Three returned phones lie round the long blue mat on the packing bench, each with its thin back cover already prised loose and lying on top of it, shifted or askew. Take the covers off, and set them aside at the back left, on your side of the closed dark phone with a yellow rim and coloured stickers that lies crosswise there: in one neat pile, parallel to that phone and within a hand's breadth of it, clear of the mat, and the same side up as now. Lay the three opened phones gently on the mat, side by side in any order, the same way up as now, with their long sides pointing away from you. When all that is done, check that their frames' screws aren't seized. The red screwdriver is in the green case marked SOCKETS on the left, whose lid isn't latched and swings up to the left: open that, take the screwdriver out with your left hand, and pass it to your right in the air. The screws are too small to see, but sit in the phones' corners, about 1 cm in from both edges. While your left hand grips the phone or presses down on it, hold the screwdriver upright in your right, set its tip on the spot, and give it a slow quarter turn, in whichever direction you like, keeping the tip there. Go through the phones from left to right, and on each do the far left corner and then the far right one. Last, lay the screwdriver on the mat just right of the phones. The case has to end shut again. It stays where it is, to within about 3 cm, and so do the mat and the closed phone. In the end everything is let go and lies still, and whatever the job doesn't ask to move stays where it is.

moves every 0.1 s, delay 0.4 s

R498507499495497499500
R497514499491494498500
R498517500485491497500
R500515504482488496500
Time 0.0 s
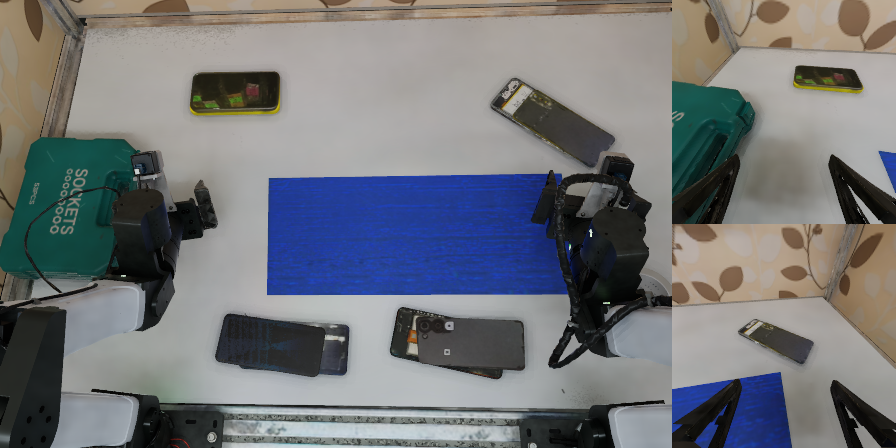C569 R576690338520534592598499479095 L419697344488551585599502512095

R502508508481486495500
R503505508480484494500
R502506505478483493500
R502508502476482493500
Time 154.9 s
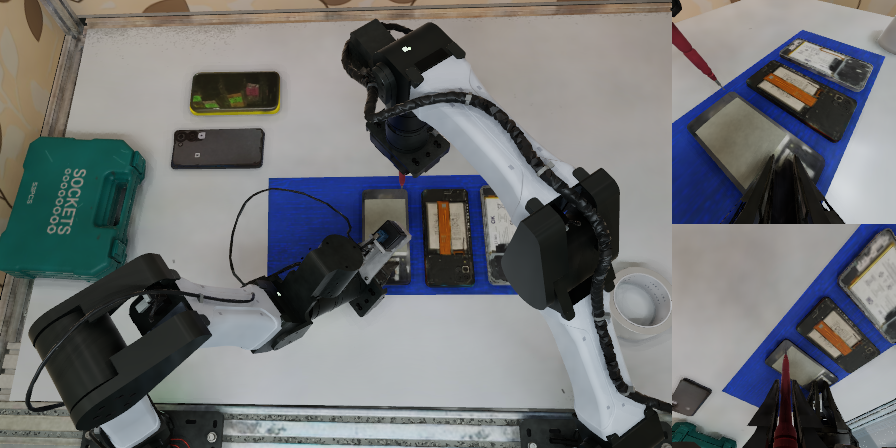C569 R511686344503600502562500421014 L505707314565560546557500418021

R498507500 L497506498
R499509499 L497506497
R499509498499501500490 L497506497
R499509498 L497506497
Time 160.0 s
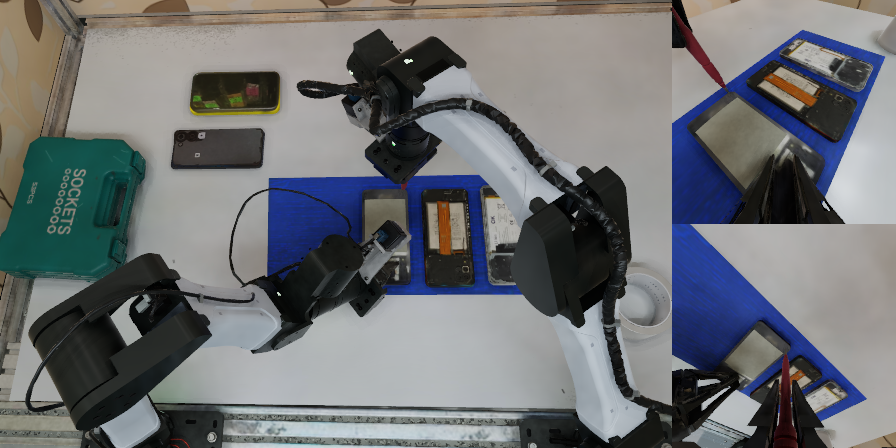C569 R510690344500600504572498569014 L505707314565560546557500418021

R496479503500498504490 L492477491496499505500
R498488501499498503490 L498464492499499502500
R499495499498498502490 L507452495502500496500
R499496500 L516448501506500491500
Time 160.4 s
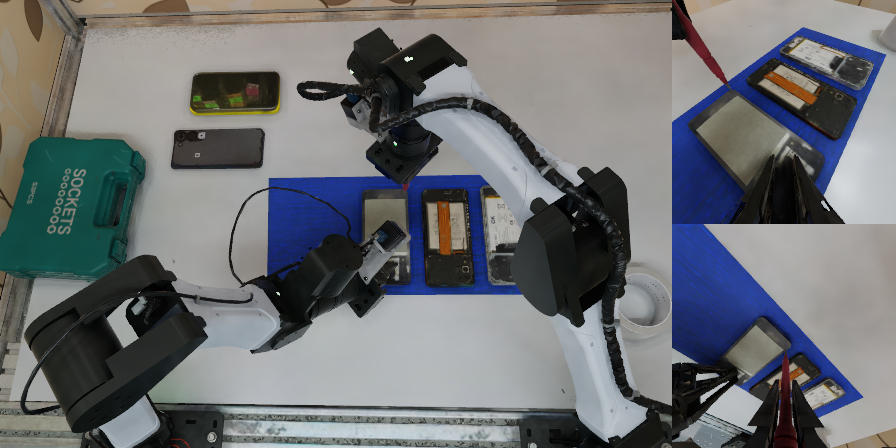C569 R510688344500600503571498571014 L504707313564562545558500418021

R498495501 L525442508509501486500
R498495501 L531442515512500483500
R498495501 L536438521514500480500
R503494502 L539435525516500477500
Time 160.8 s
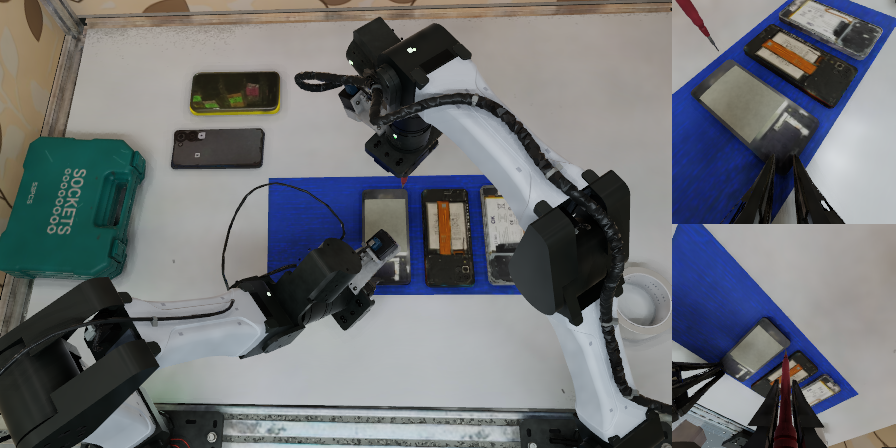C569 R509685344499600504570498571014 L496707307553575539558501419021

R509494502500498502490 L541434527516500476500
R516496503501499502490 L541434527516500476500
R520496504502499502490 L541434527516500476500
R521497502503499502490 L544439526516500477500
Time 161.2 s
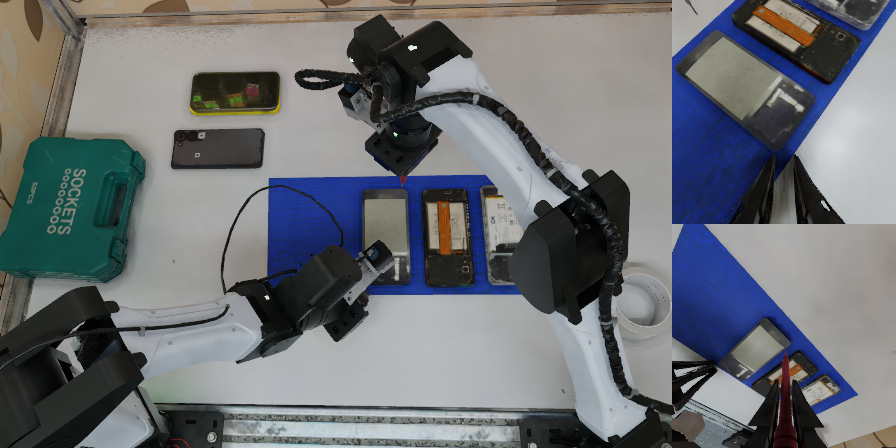C569 R509684344498600503570499572014 L493709303548581535558501418021

R518493503505499503490 L543452521513501481500
R512491501505499503490 L550470515509503486500
R506491500505499503490 L557481512506505490500
R501490501504499503490 L566486513506507490500
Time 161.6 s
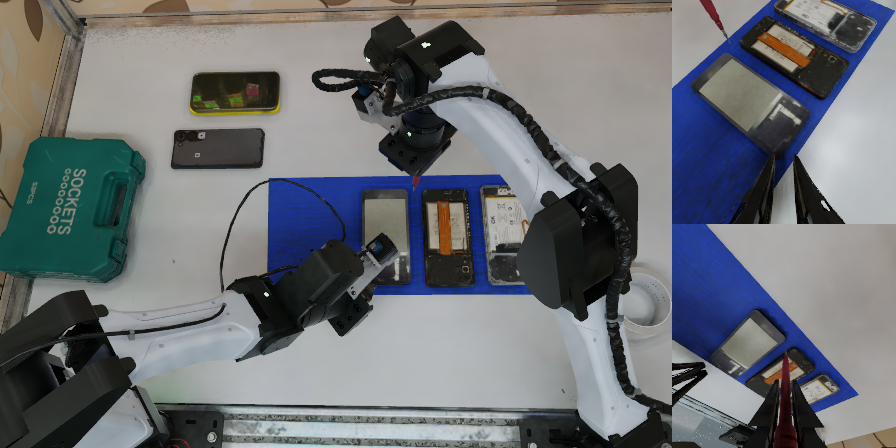C569 R515688344499600499570501572014 L497703305553576538558501418021

R499488500504499503490 L568486512506507490500
R499487501504500503490 L560495513506507489500
R499487501504500503490 L552503513506507489500
R499487501504500503490 L534513512506505491500
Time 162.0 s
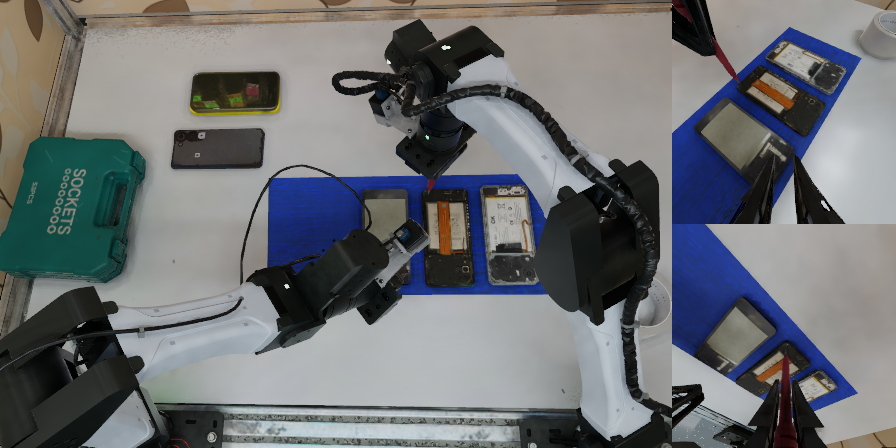C569 R520690344499600499570502572014 L510696308560570539555500416021

R499487501504500503490 L522516510505504492500
R499488501504500502490 L518508510506503491500
R499491501503500502490 L518503510506503489500
R500497500 L517504509506503489500
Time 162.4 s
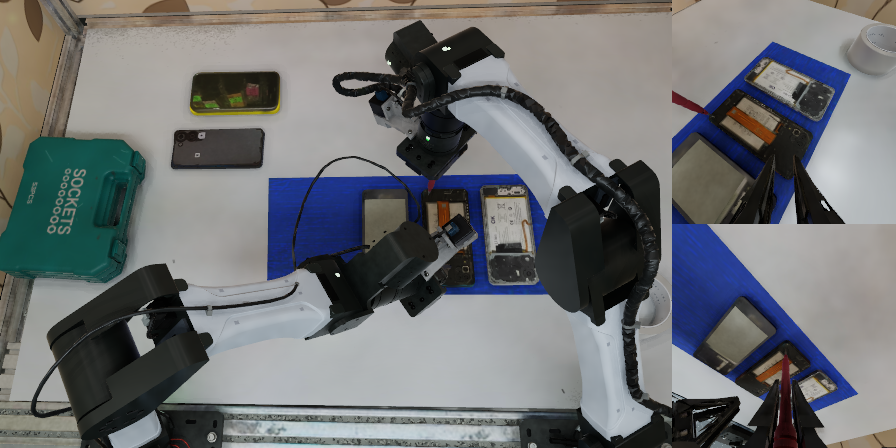C569 R520690344499600499569502572014 L524699309563569536550500414021

L515507508506502490500
R500503500 L511509507505502492500
L508510506505502493500
L505510505504502495500
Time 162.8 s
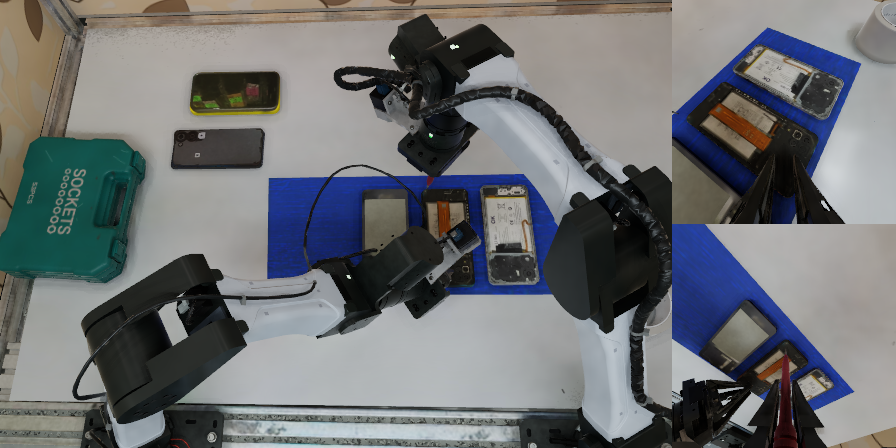C569 R520686344496600503569501572014 L526705310563569535549500413021

L504510504503502496500
L502510503502502497500
L502510502502501497500
L501510502502501497500
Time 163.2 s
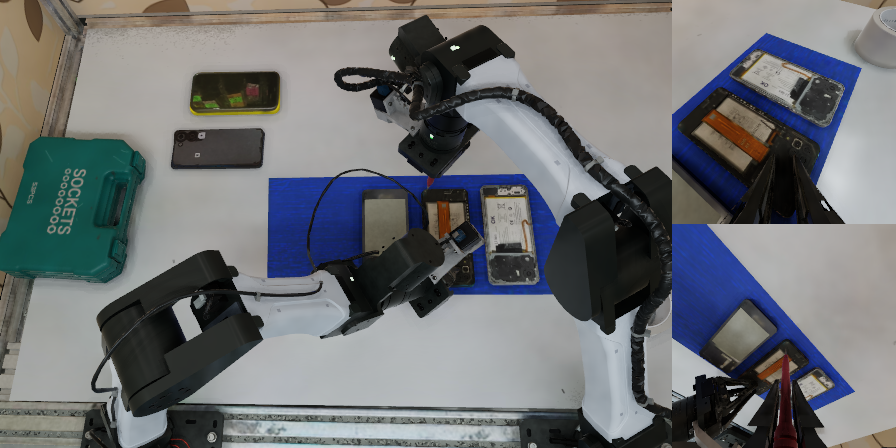C569 R520686344496600502569501572014 L528707311566566536549499413021

L501510502502501497500
L500510502
L499510501
L497509500
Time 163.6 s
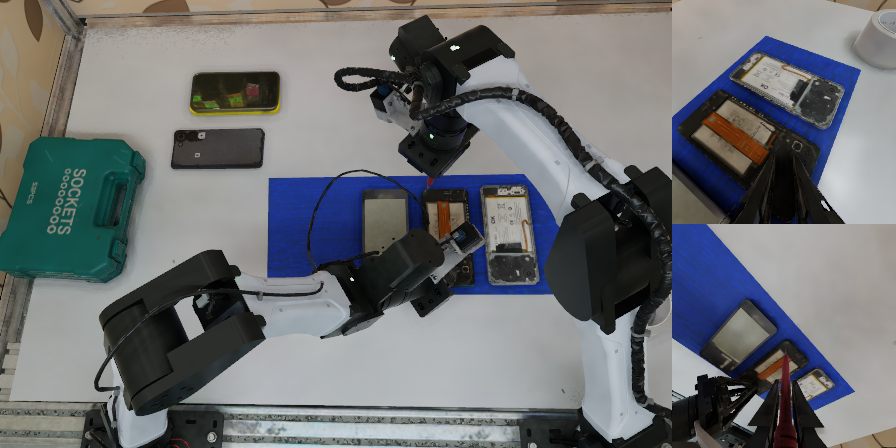C569 R520686344496600502569501572014 L529707311566565537548500412021

L496509498498500503500
R500502500 L495510497498500503500
R500503499 L494510498498500503500
R500503499 L495510497498500503500
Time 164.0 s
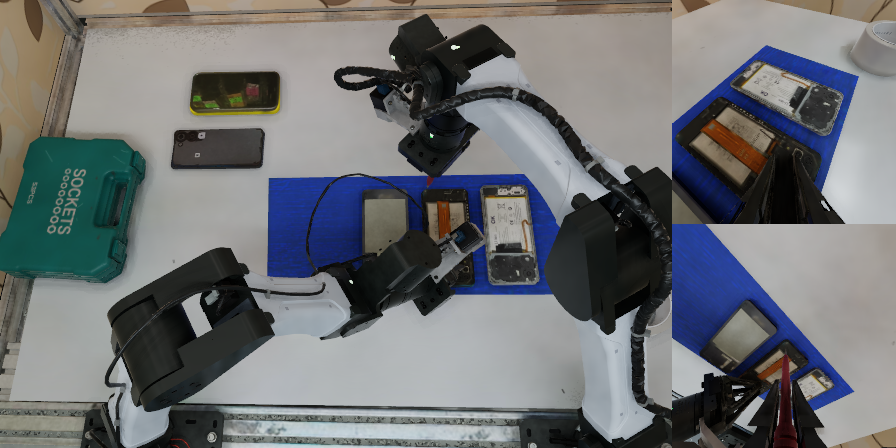C569 R520686344496600503569501572014 L530707312570561538548500412021

R501505500 L495509497498500503500
R501508500 L495509498498500504500
R501509500 L495509498498500503500
R501510499 L496508498498500503500
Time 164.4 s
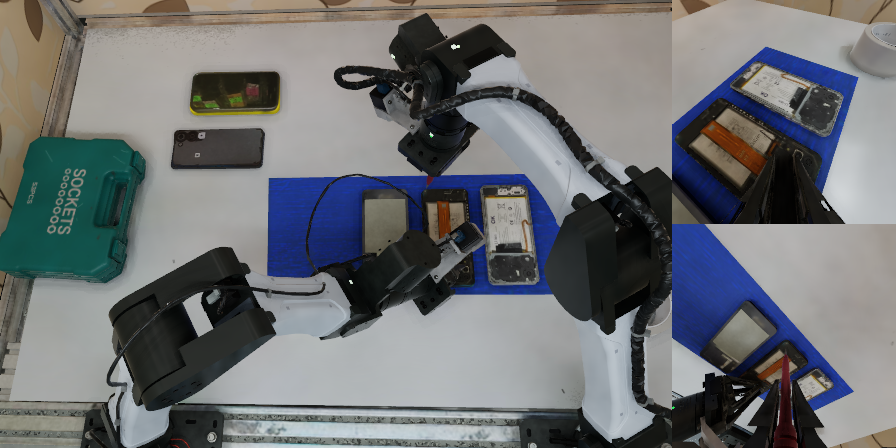C569 R520686344496600503569501572014 L530707312570560538547500412021

R502510497 L496507498498500503500
R502511496 L496508498498500503500
R502511496 L496507498498500503500
R502510496 L496507498498500503500
R502510496 L496507498498500503500
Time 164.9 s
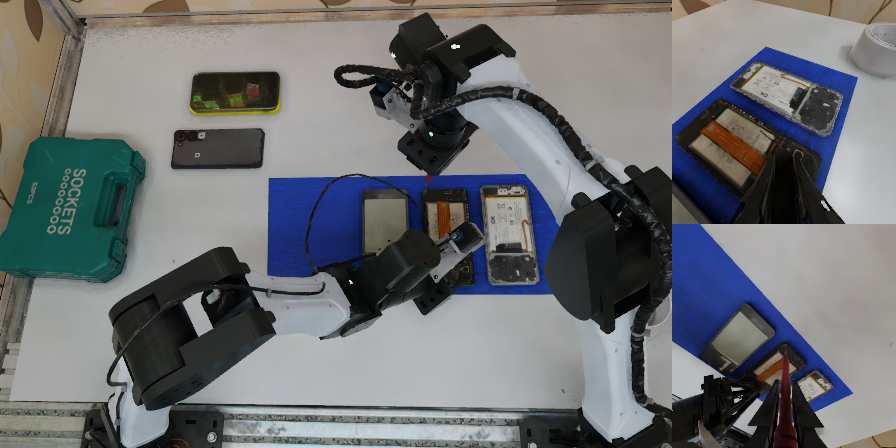C569 R520686345495600504570500572014 L530707312570560538547500412021

R502510496498500498490 L496507498498500503500
R503511495497500497490 L496507498498500503500
R504513494496500497490 L496507498498500503500
R504515493496500497490 L496508498498500503500
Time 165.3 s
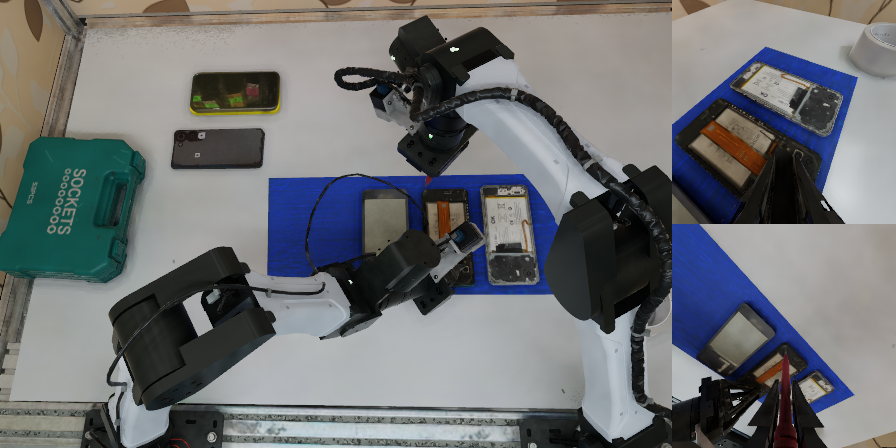C569 R520687345496600504570500572014 L530707312570560538547500412021

R504514493496500497490 L496508498498500503500
R503511494497500497490 L496507498498500503500
R503510495497500497490 L496508498498500503500
R503510495497500498490 L496508498498500503500
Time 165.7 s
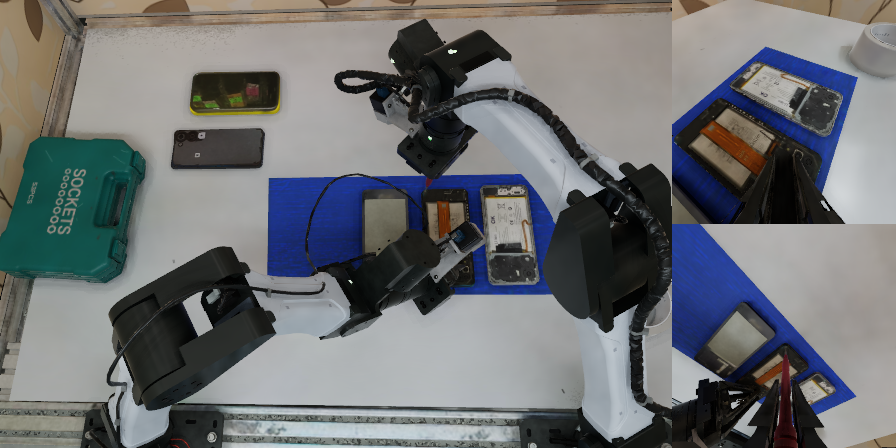C569 R520689345496600503570501572014 L530707312571560537547500412021

R503510495497500498490 L496507498499500503500
R503510495497500498490 L496507498499500503500
R503510495497500498490 L496507498498499503500
R503510495497500498490 L496508498498499503500
R503510495497500498490 L496507498498499503500
R503509495497500498490 L496507498499500503500
R503509495497500498490 L496507498499500503500
R503509495497500498490 L496507498499499503500
R503509495497500498490 L496507498498499503500
R503509495497500498490 L496507498498499503500
R503509495497505498490 L496507498499500503500
R503509496497510497490 L496507498499500503500
R503509496498518497490 L496507498499500503500
R504509496498523497490 L496507498498499503500
R504509496498527497490 L496507498498499503500
R504509495497529497490 L496507498498499503500
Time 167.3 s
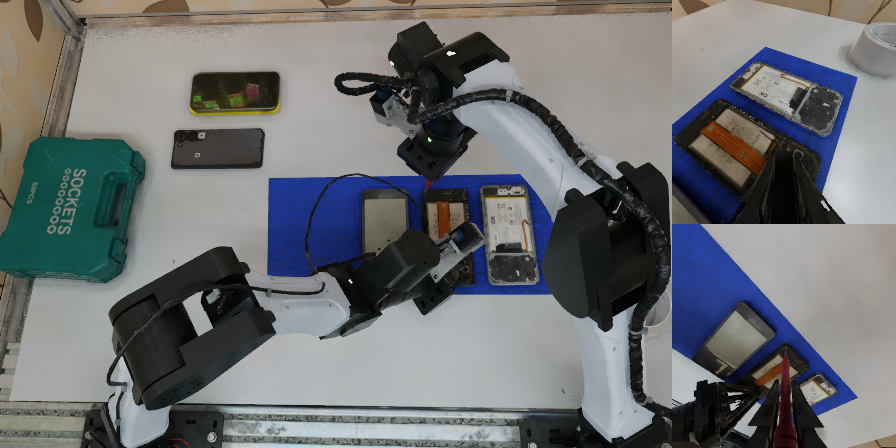C569 R520690344496600502570501571014 L530707312571560537547500412021

R504509495497530497490 L496507498499500503500
R504509495497531497490 L496507498499500503500
R504509495498531497490 L496507498499500503500
R504509495498531497490 L496507498498499503500
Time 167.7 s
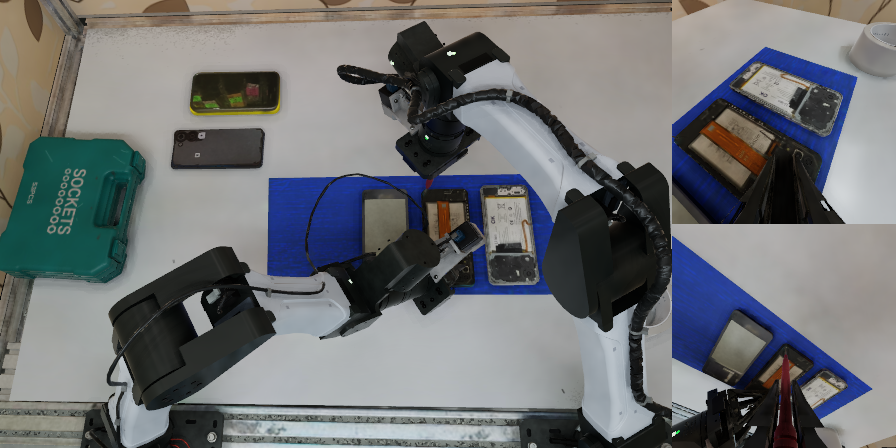C569 R520690344497600503583501556014 L530707312571560537547500412021

R505509495498531496490 L496507498498499503500
R505509495497531496490 L496507498498499503500
R505509495497531496490 L496507498499500503500
R506509495497531496490 L496507498499500503500
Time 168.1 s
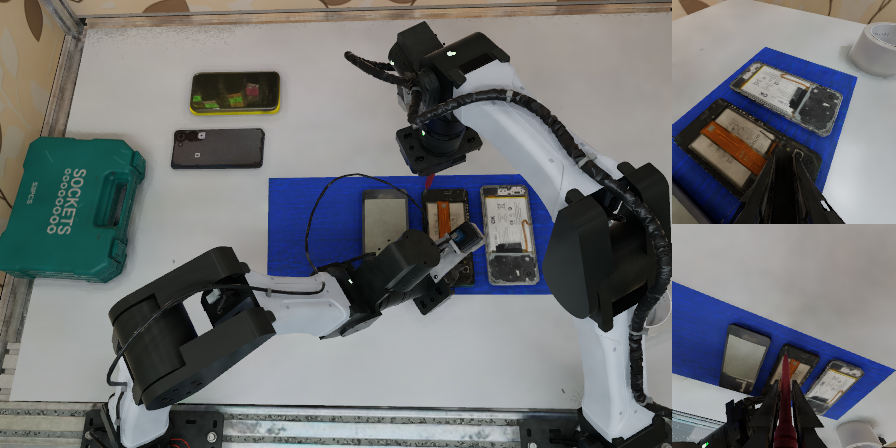C569 R520690345497600503595502531014 L530707312571560537547500412021

R506509495497531496490 L496507498499500503500
R506509495497531495490 L496507498498499503500
R506509495497531495490 L496507498498499503500
R506509495497531495490 L496507498498499503500
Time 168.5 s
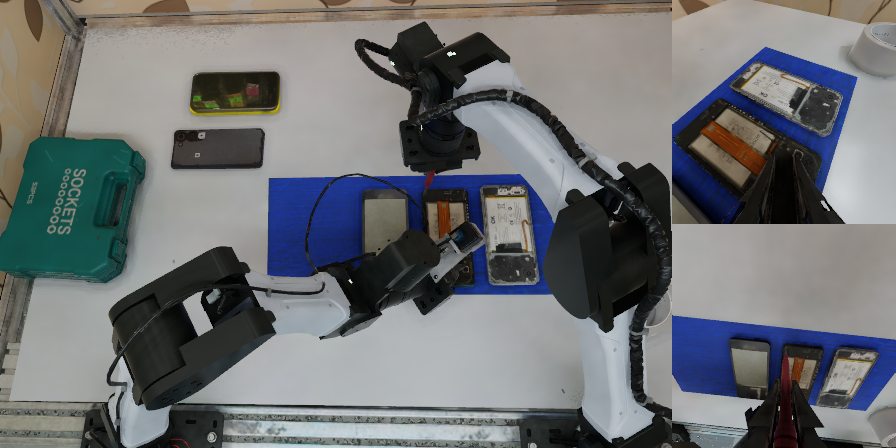C569 R520690345497600503600503503014 L530707312571560537547500412021

R506509495497531495490 L496507498499500503500
R505509495497531495490 L496507498499500503500
R505509494497531494490 L496507498499499503500
R505509494497531494490 L496507498498499503500
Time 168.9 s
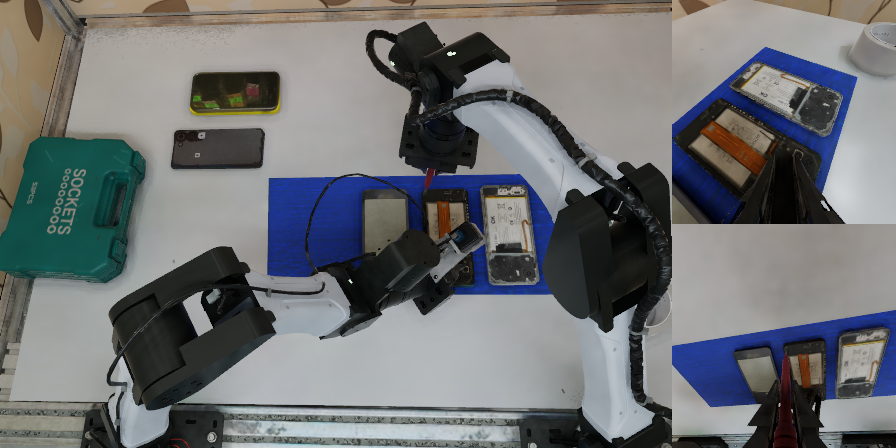C569 R521690344498600503597503475014 L530707312571560537547500412021

R505509494497530494490 L496507498498499503500
R505509495497529494490 L496507498499499503500
R505509495497525494490 L496507498499499503500
R505509495497521494490 L496507498498499503500
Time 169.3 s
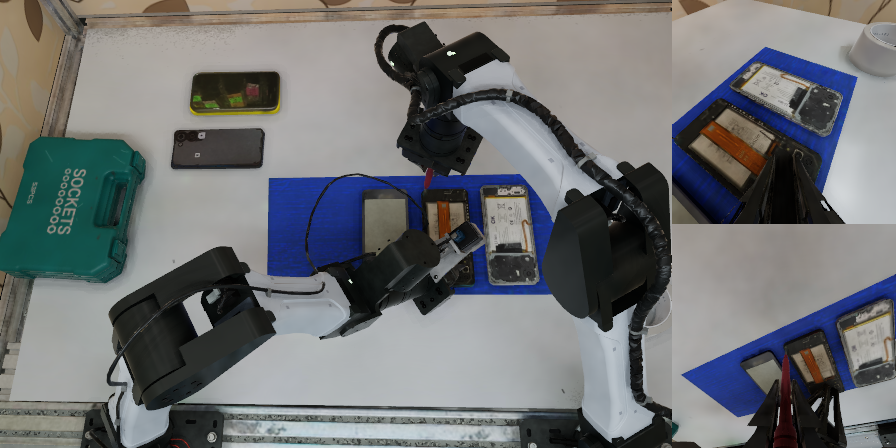C569 R521690344498600503586503449014 L530707312571560537547500412021

R505509495497515495490 L496507498499499503500
R505509495497511495490 L496507498499500503500
R505504493498507495490 L496507498499499503500
R506498492498504495490 L496507498498499503500
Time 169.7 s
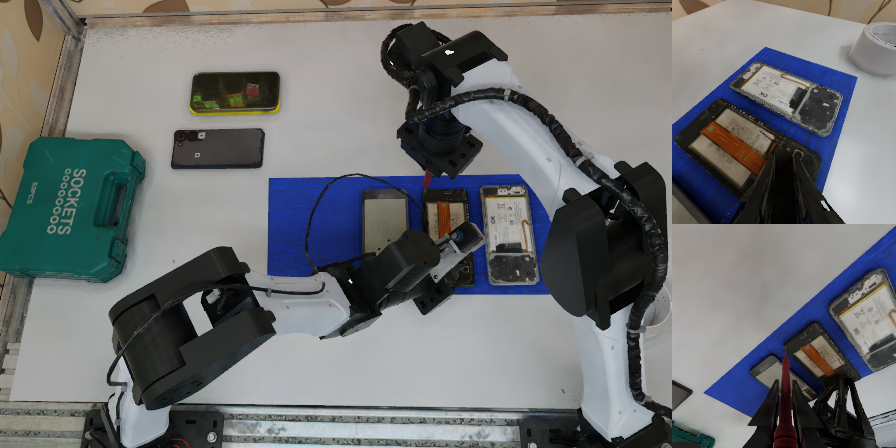C569 R521690344499600502570502429014 L530707312571560537547500412021

R506490493498503495490 L496507498498499503500
R505482494499502495490 L496507498499499503500
R504479497500501496490 L496507498499500503500
R501476501503501497490 L496507498498500503500
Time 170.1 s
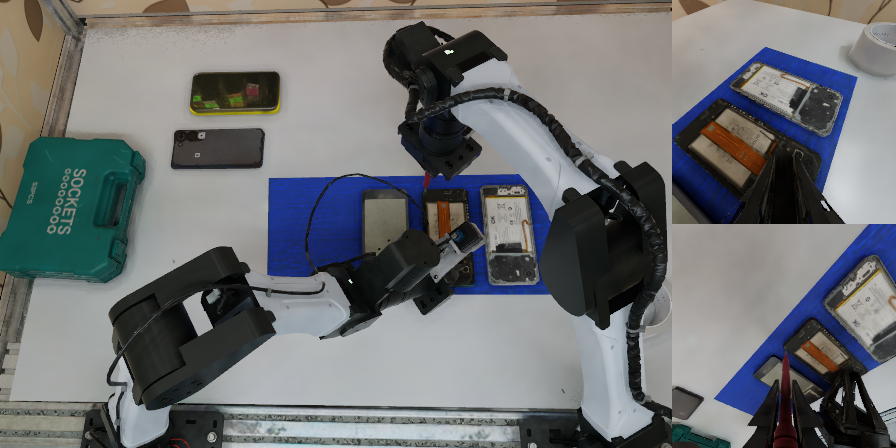C569 R521690344499600502563502422014 L530707312571560537547500412021

R501478502504500498490 L496507498498499503500
R501482501503500498490 L496507498498499503500
R502486500503500498490 L496507498498499503500
R502487501503500498490 L496507498499500503500
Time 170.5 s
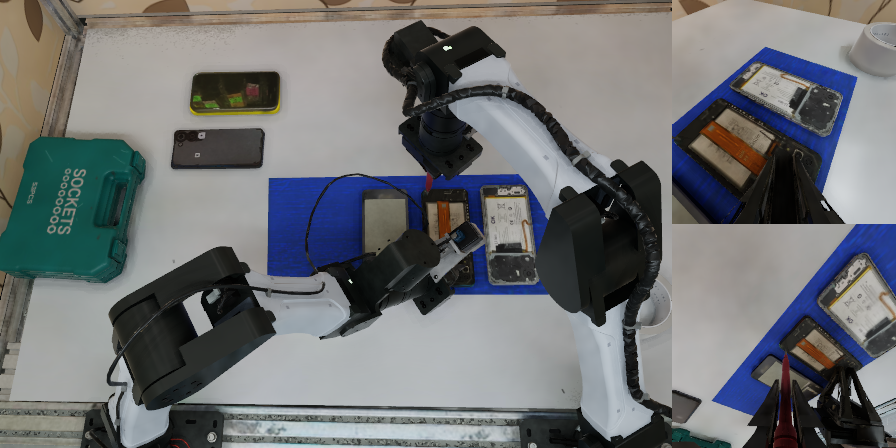C569 R521689343501600499562499421014 L530707312571560537547500412021

R501487501503500498490 L496507498498500503500
R501487501503500498490 L496507498498499503500
R505486502503500498490 L496507498498499503500
R510488502503499499490 L496507498499499503500
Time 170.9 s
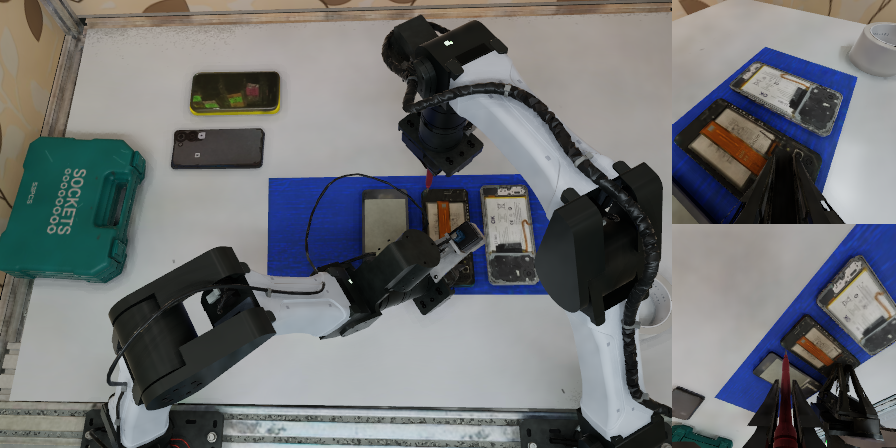C569 R521687343501600499561499421014 L530707312571560537547500412021

R517490502 L496507498499499503500
R522489502 L496507498498499503500
R526490503504500501490 L496507498498499503500
R527488506506500502490 L496507498499499503500
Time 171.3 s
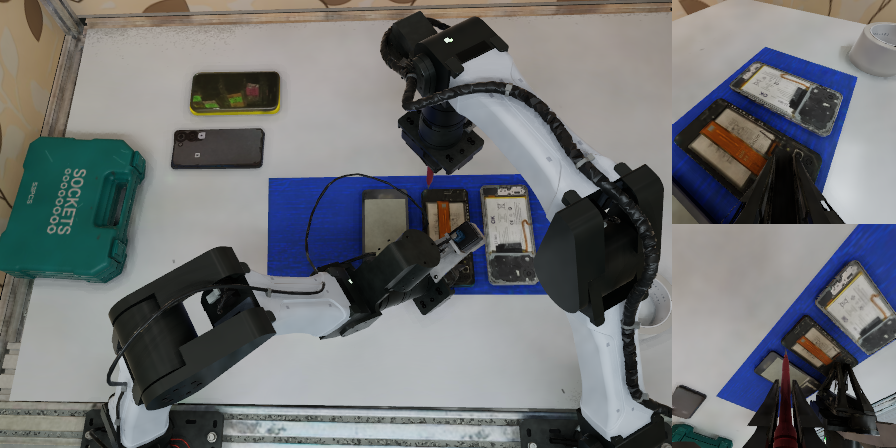C569 R521685344502600500562499421014 L530707312571560537547500412021

R524491506506499502490 L496507498499499503500
R520495506506499502490 L496507498498500503500
R515497504505499502490 L496507498498499503500
R512497502504499501490 L496507498499499503500
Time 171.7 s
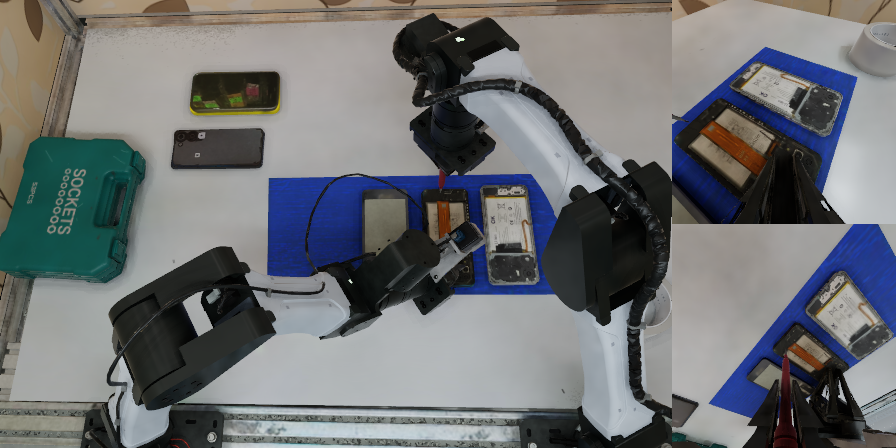C569 R527687343504600498561496421014 L530707312571560537547500412021

R506492504505499502490 L496507498499500503500
R504488504505499502490 L496507498499499503500
R503487504505499502490 L496507498498499503500
R503487504505500502490 L496507498498499503500
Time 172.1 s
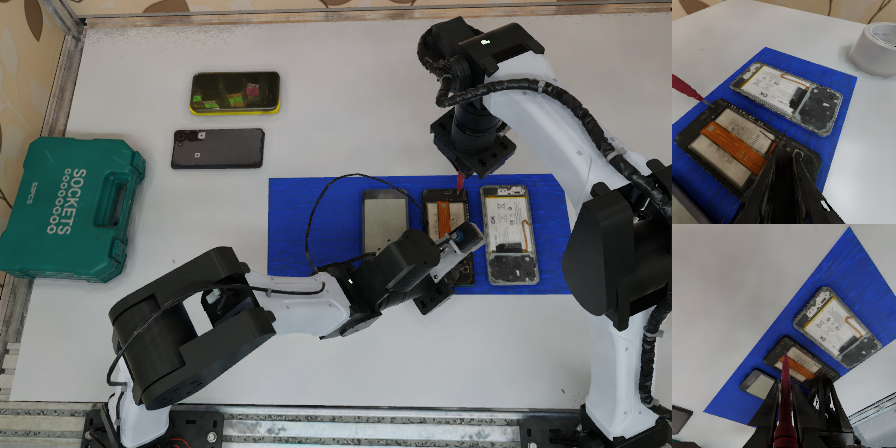C569 R533689342504600497561495421014 L530707312571560537547500412021

R503487504505500502490 L496507498499499503500
R503487504505500502490 L496507498499499503500
R503488503505500502490 L496507498498499503500
R502493502503500501490 L496507498498500503500
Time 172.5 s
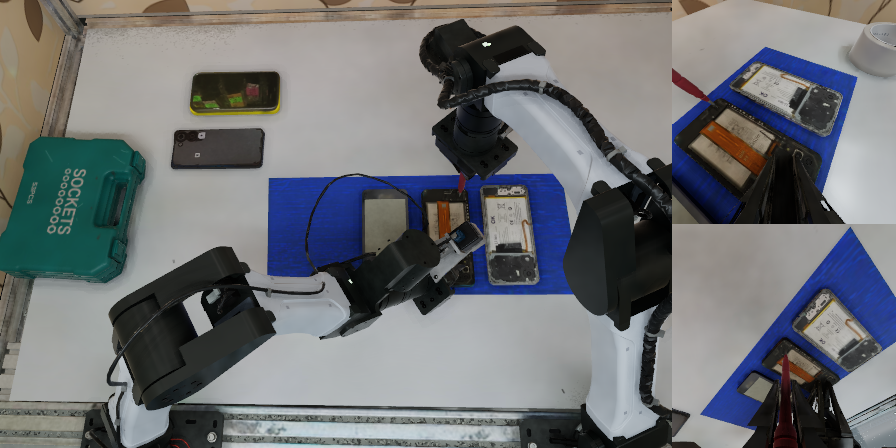C569 R534690342504600497561495421014 L530707312571560537547500412021

L496507498499499503500
R500503500 L496507498499499503500
R500504500 L496507498499500503500
R500503500 L496507498498499503500
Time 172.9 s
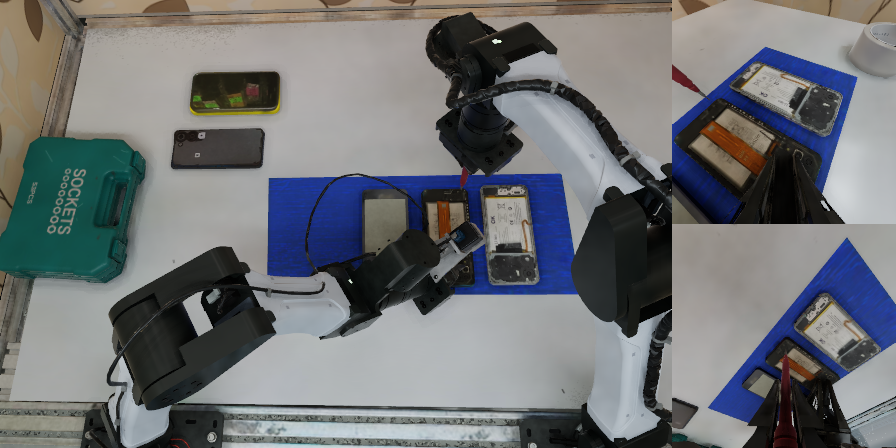C569 R534686343503600502561500421014 L530707312571560537547500412021

R500503500 L496507498498499503500
R500503500 L496507498498499503500
R500502500 L496507498499499503500
R500502500 L496507498499500503500
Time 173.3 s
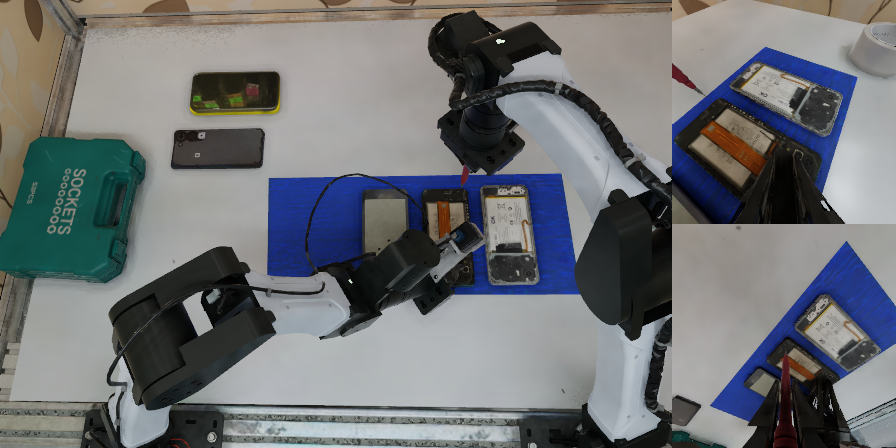C569 R535686343502600503561501421014 L530707312571560537547500412021

R500502500 L496507498499500503500
R499502499 L496507498498499503500
R500505500 L496507498498499503500
R501507501 L496507498498499503500
R501508501 L496507498499499503500
R501509501 L496507498499499503500
R501510500 L496507498498499503500
R501509500 L496507498498499503500
R501509500 L496507498499499503500
R501509500 L496507498499500503500
R501509500 L496507498499499503500
R501510499 L496507498498499503500
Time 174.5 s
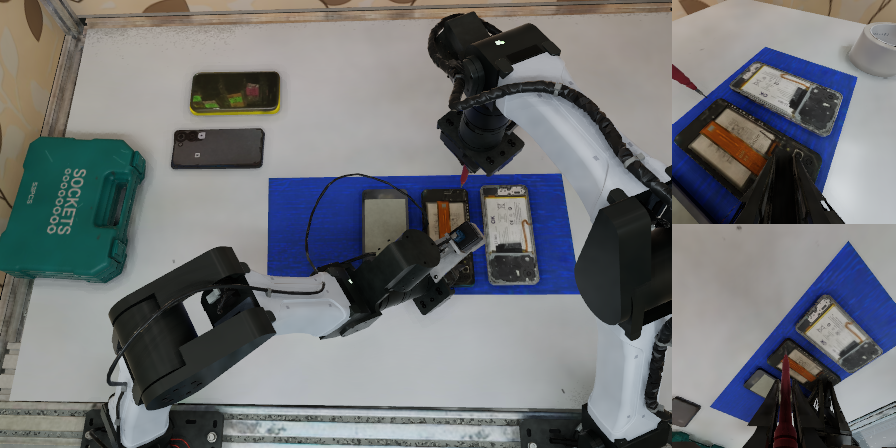C569 R535687344502600503561501421014 L530707312571560537547500412021

R501510499 L496507498498499503500
R502510498 L496507498498500503500
R502511498498500499490 L496507498499499503500
R502511498498500499490 L496507498499499503500
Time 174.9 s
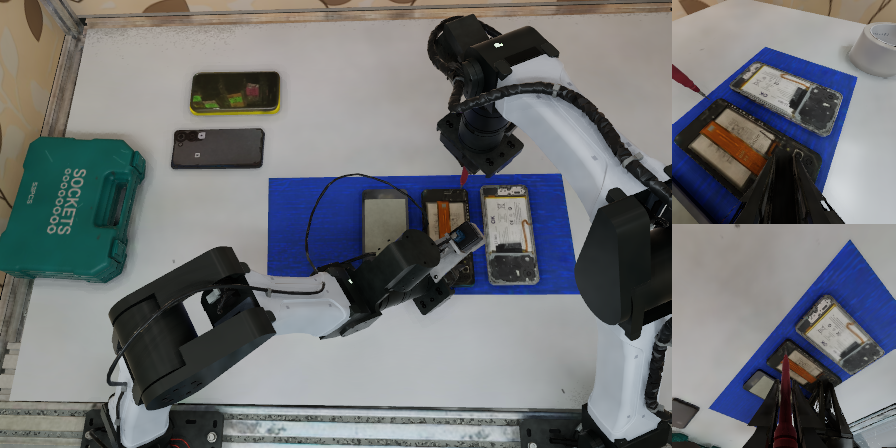C569 R535687344502600503561501421014 L530707312571560537547500412021

R502510498498500499490 L496507498498499503500
R502512498497500499490 L496507498498500503500
R502511498497500499490 L496507498498499503500
R501510498497500499490 L496507498499499503500
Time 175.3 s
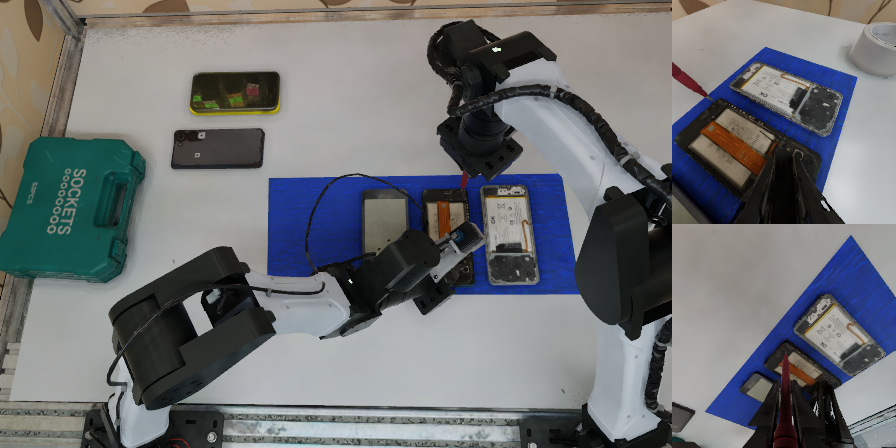C569 R535689343503600502561500421014 L530707312571560537547500412021

R501510499497500499490 L496507498498499503500
R501510499 L496507498498499503500
R501510499 L496507498498500503500
R502510499 L496507498498499503500
R501510498 L496507498499499503500
R501510498 L496507498499499503500
R501509498 L496507498498499503500
R501509498 L496507498498499503500
